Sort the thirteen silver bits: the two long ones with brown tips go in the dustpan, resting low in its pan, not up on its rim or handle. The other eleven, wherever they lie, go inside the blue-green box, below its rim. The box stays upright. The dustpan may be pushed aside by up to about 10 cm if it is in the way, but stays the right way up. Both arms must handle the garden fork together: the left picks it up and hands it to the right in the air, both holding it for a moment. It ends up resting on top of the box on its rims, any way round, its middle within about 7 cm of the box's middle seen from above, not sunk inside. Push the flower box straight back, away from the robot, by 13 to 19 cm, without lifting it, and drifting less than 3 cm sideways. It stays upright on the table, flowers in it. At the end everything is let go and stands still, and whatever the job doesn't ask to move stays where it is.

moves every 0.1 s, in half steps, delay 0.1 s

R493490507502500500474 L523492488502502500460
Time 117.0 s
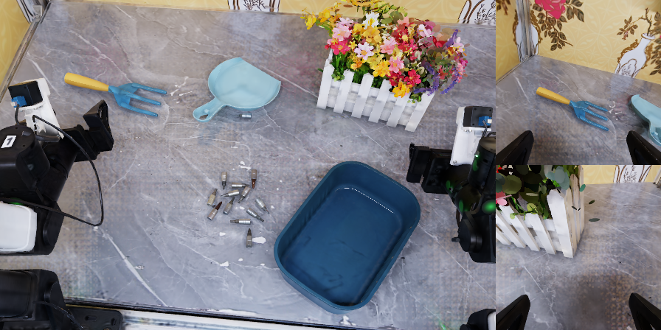C559 R580665358503548588600505494093 L426649367504517599598479500092

R485480513506500499474 L544486474504506498460
R478470518508500499486 L561496462490514497460
R476460526512502501500 L559516460474516496475
R477454532514508499500 L557540461458516500484
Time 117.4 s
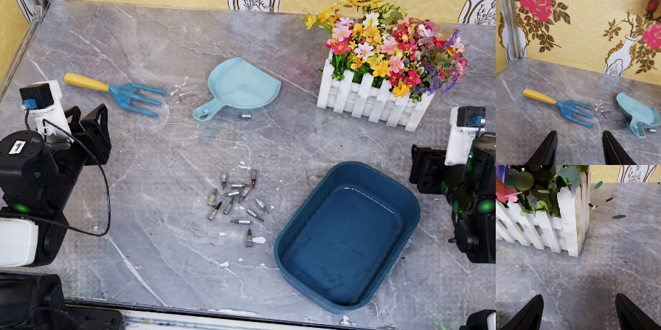C559 R578665358502548588600504496068 L434645363511514598597478492038

R475454536514512499500 L559562462444520503500
R473460535512516497500 L561568460440520508500
R477468534510520497500 L558564456441520510500
R481476532510522497500 L562560452443522513500
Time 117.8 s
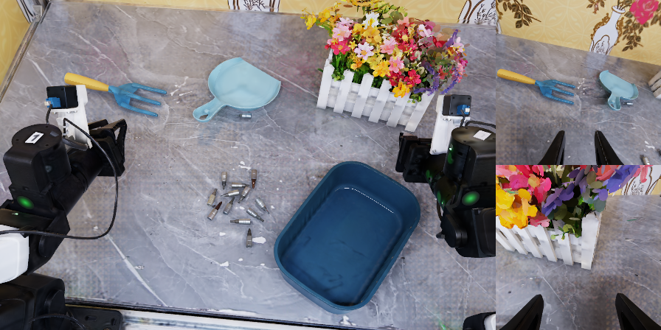C559 R571661362503544590600503495068 L445649358524533591596477484029

R483480530508524497500 L558552452447520515500
R483480530510524499500 L558546454449520517500
R479472534512524499500 L556542455452518519500
R479472534514522499500 L556538455454518522500
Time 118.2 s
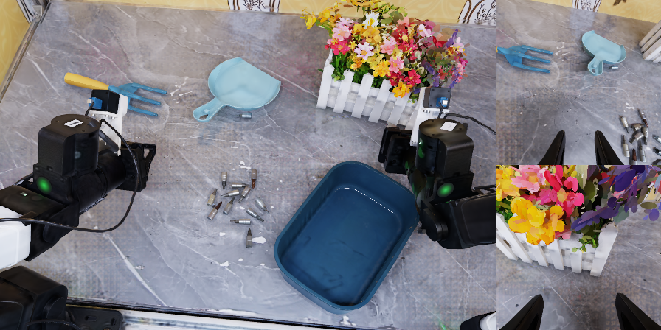C559 R566660365510542590599500489068 L456656351533557575594478475029

R479472532516522501500 L556534455458518524500
R479472532516522501500 L556532455460518526500
R477470532518522500500 L554530457462518528500
R475464534520522502500 L552528457465518529500
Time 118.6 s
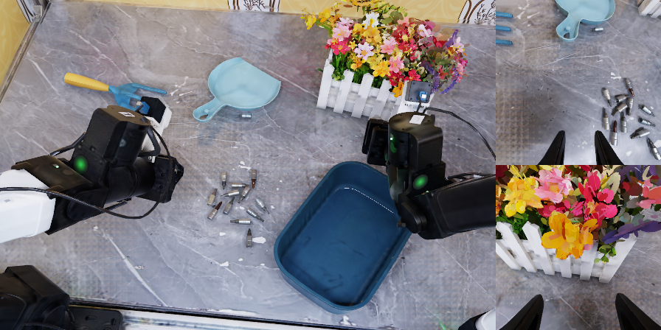C559 R561660369517539590598498482068 L468662344535576556592483466029

R475464534520522502500 L552526459467518531500
R477472532518522502500 L550528457469518535500
R477478530518522502500 L546528460471518535500
R486484523514518503500 L525520470481512528500
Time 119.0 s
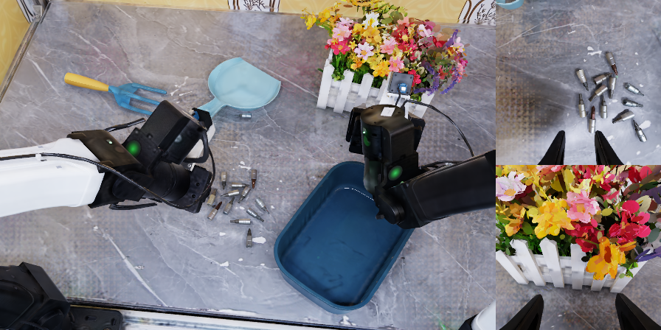C559 R556658373523534591597498476068 L479667338529588537589489456029

R490488519512516503500 L508526477484508526500
R492488519510512503500 L498532482488504523500
R488490519510510501500 L501536486488504523500
R486492517508508501500 L501528490490504519500
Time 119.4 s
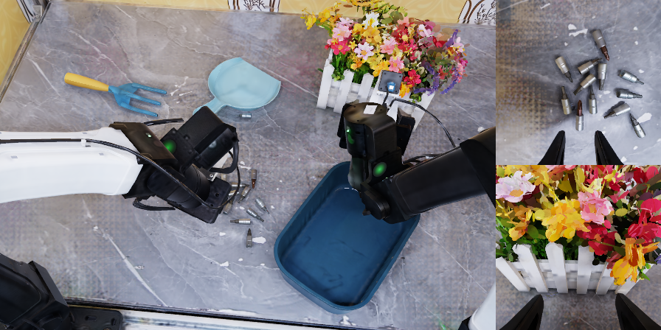C559 R554659376528532591596497471068 L483672334520594527587495451029

R492494517506508501500 L500520496493502513500
R496494516506506503500 L498514500497500508500
R499496516506506503500 L496514498499500508500
R501500514504506502500 L498514500499500506500
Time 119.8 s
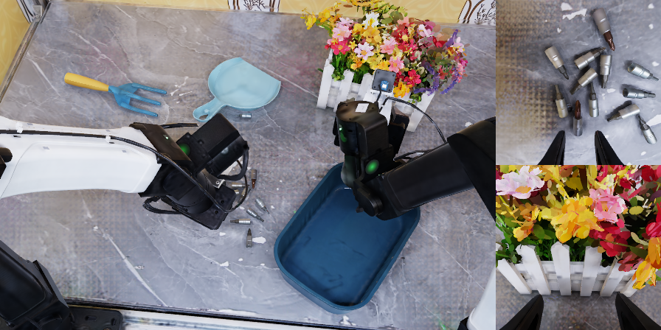C559 R553660377529531590595497470068 L483676333516596523587498450029

R501500516504506502500 L498516500
R502498518506504503500 L498518500
R501494516506504503500 L496514500
R499492512506504503500 L494512499
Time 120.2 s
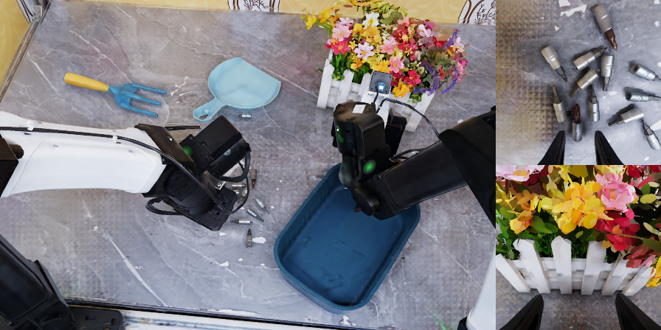C559 R552662378529532590595496470068 L483678333515596523587498450029

R499488512506504503500 L492510497499500506500
R499486512506504503500 L491510495499500506500
R499486512506504503500 L491510495499500506500
R501488512506504503500 L491508495499500506500
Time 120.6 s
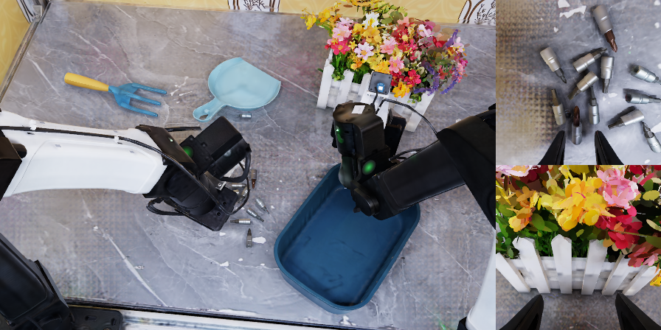C559 R552662378529532590595496470068 L483678333515596523587498450029

R501490510506504501500 L492506497499500506500
R505496506 L492504497
R504498502 L494502497
R504498500 L494502497
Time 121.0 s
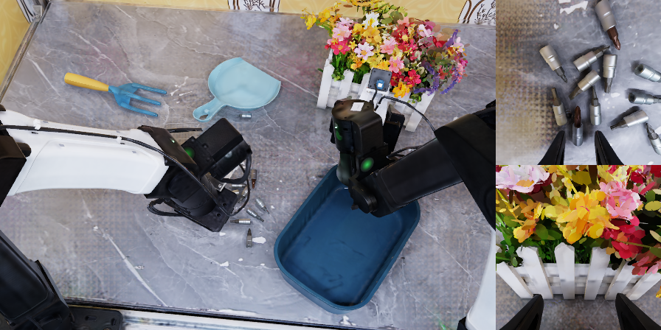C559 R552661379530530591595498469068 L483679333514596522587499450029

L496502496
hold
hold
hold
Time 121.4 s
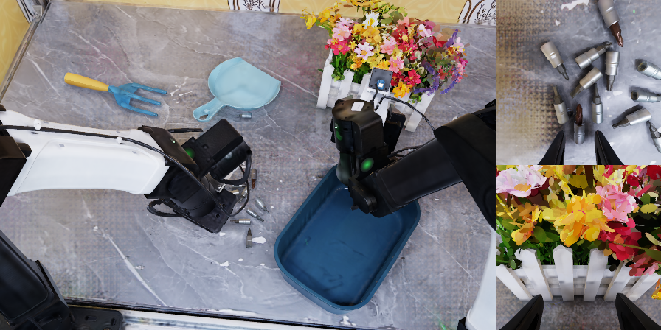C559 R552660379531529591595498469068 L483679333513597522587500450029

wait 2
L502506500
L500512500
L500512502
L502510504
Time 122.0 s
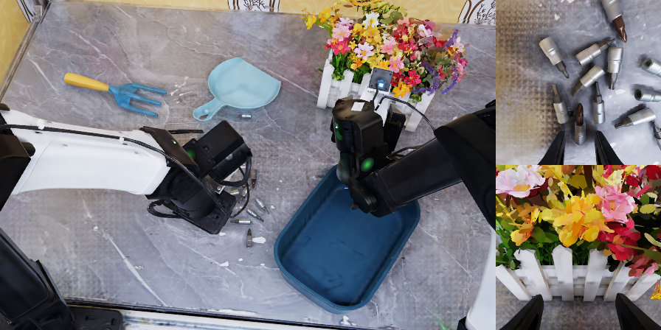C559 R552660379531529591595498468068 L482680332512597521586501450029

L507504505504500496470
L507502505504500496470
L506504503502500498488
L506504503502500498491
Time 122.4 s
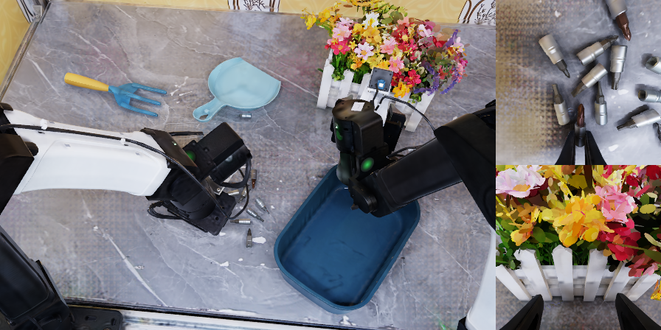C559 R552660379531529591595498468068 L482681332511597522587501450009

L506504503502500498491
L506504503502500496491
R503500508 L509474505503500494491
R505500516 L511444507507500489491
R506500520 L511424507507500489491
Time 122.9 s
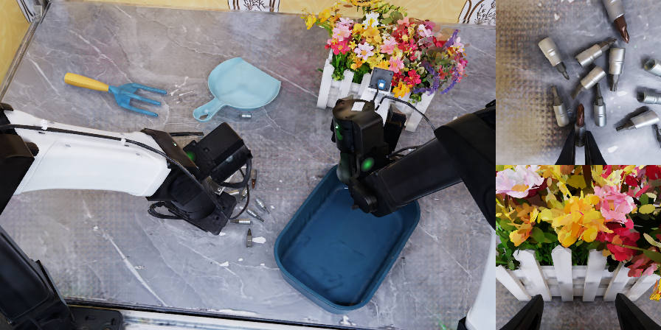C559 R553660379531529590595498468068 L482680333512597522586501450009

R501500528 L515416531507500489491
R497500532 L519422554505502491491
R497500536 L519442575503504494491
R500502538498494500500 L514462583
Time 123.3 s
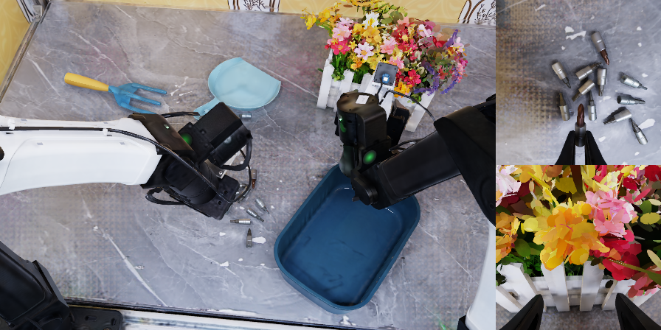C559 R555660383533529590594498466068 L485671338517595527587499451009

R498504540498494500500 L514480581500508500491
R494506543498494500500 L518482581500510500491
R492508547496494498500 L520478585502510498491
R493510549496492498500 L522474588504510496491
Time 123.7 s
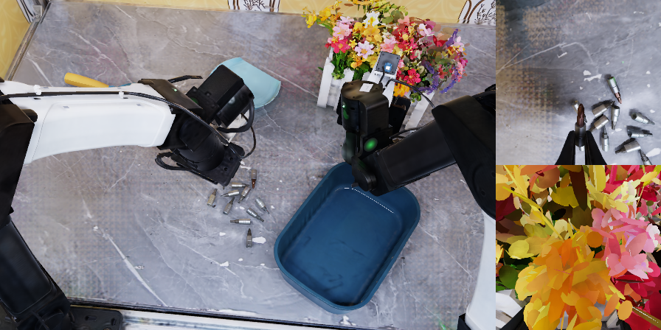C559 R556660389533528590594500466068 L486670351516595527587499451009

R495514551494494499500 L521472590504510496491
R495518551494494499500 L520474588504512496491
R493522551492492497500 L520476588502512496491
R493524549492492497500 L520476587502510496491
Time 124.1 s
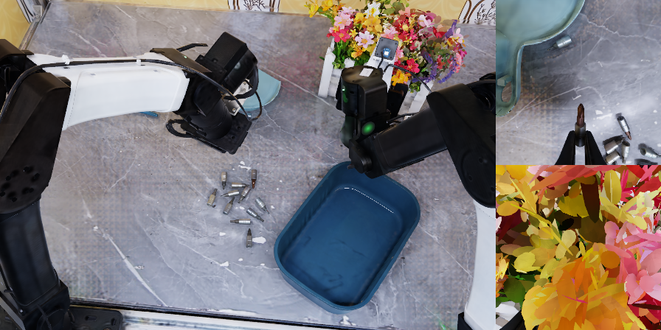C559 R557660397533527590594501465068 L489669366517594529586500450009

R495524549490492497500 L518476587502510496491
R495526549490492497500 L518476585502510498491
R493526549490492497500 L516476585502510498491
R493526549490492497500 L516478585502510498491
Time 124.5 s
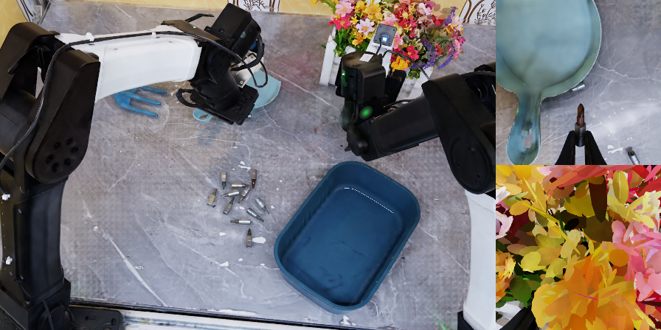C559 R557660405534526591594501465068 L493668380518593530585500448009

R493528549488492497500 L514480583502510498491
R493528549488492497500 L512480583502508498491
R492528547488492497500 L512486581500508498491
R492530545488492497500 L511490575500508498491
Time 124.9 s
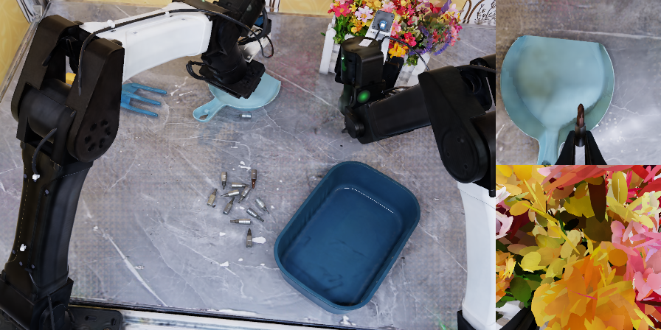C559 R558660414534525591594502465068 L496667395519593532584501446009

R491530531488492497500 L506492548498508498491
R490530527488492497500 L498512522494508501491
R490530525488492497500 L497520508492506501491
R490530527488492497500 L499524510494506501491
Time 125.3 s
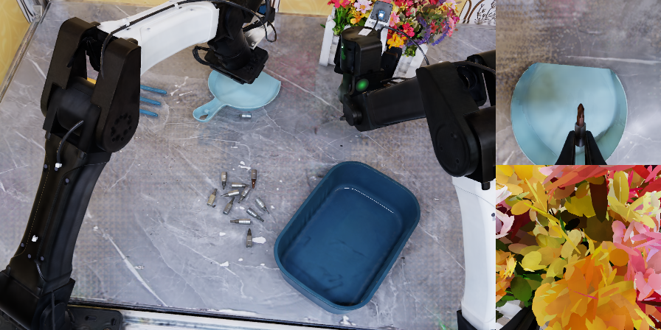C559 R558660419534526591594501465068 L497670403519593532584501445009

R492530523488492497500 L499522512496504498491
R492530521488492497500 L499512510
R492530519488492497500 L499502512500504496491
R492530517490492497500 L501500512
